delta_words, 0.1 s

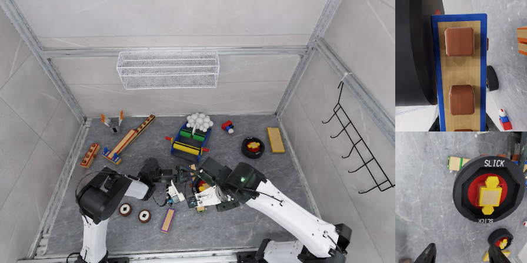R 90 679 252, -5 96 26, -28 -27 92, 52. L 1 793 380, 100 3 5, -4 97 24, 31. Camera 912, 2 79 61, 100 -2 0

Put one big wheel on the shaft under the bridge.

R right 30 down 5 near 25 tipnear 1 cw 1 tipright 3 open 1 L close 31
